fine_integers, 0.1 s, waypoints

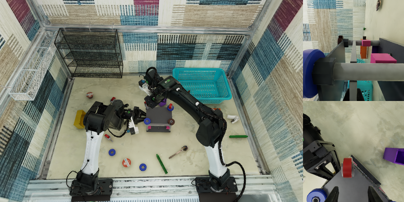R 384 11 177, 28 25 -93, 68 -74 1, 39. L 346 24 81, -18 -98 0, 1 0 -100, 6. Camera -168 33 982, 57 -3 -82, -2 -100 1
38388,1071,17699,-27558,-10734,-5463,3897,34645,2387,8100,-2006,-21305,21316,563

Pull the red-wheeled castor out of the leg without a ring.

38096,1808,17431,-27500,-10714,-5878,3976,34695,2308,7408,-1335,-21444,21317,0
